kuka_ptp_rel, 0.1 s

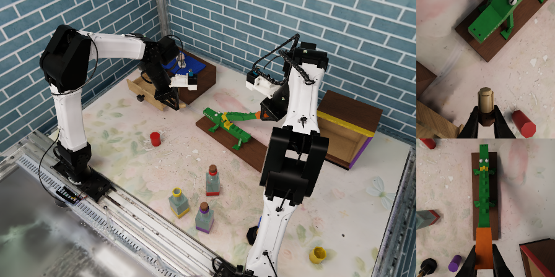R joints 18 120 123 -82 -21 -61, 397 -110 205, 5 40 -91, 99 -15 -1, 18. L joints -5 106 77 -52 22 46, 367 206 92, 11 -38 -92, -81 -57 14, 19. Camera -164 -296 817, 51 35 -78, 57 -82 0

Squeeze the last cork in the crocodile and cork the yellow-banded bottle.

R: GRIP(13.9)
L: PTP_REL {A1 -3.10, A2 -1.06, A3 -3.02, A4 5.17, A5 0.54, A6 -10.14}
L: GRIP(6.8)
